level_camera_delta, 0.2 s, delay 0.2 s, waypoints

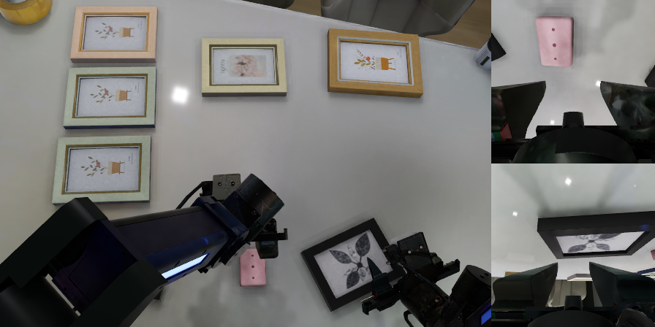R 267 794 126, -30 68 67, -93 -4 -37, 42. L 16 779 149, 12 98 15, -99 13 -4, 66. Camera 846, 4 94 35, 100 -4 0

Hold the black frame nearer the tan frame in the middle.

R514498502509495501499 L520506484490502503501
